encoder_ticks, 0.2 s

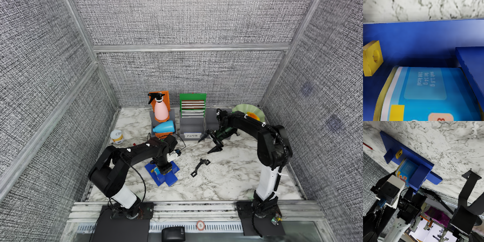R joints 18 111 82 -66 -54 45, 286 -64 137, -28 76 -59, -58 -62 -52, 78. L joints -35 90 51 -51 -1 19, 204 170 41, 0 3 -100, -81 -58 -2, 48. Camera -156 56 856, 66 1 -75, -1 -100 -2
2256,3306,2986,1301,1431,2566,78,1651,3070,2627,1463,2035,2265,48

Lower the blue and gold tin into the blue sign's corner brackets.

2256,3306,2986,1301,1431,2566,78,1638,3084,2644,1461,2040,2254,4
